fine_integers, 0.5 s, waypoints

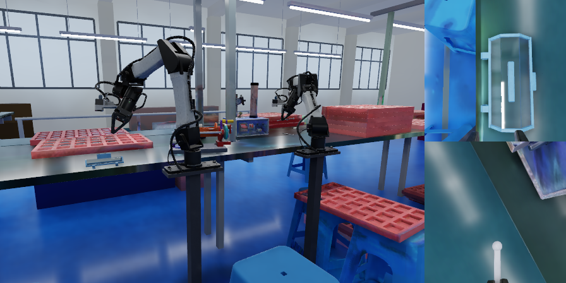R 456 -482 120, 25 36 -90, 88 -46 6, 4. L 244 552 137, -16 51 -85, 98 1 -18, 25. Camera -882 649 288, 89 -42 -18, -43 -90 0
45610,-48211,12029,-24675,-15142,-6097,396,24419,55162,13713,-18861,-18132,-3379,2493

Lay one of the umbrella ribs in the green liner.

40797,-31909,25741,-24839,-15944,-6679,22,24429,55179,13722,-18854,-18128,-3395,2446
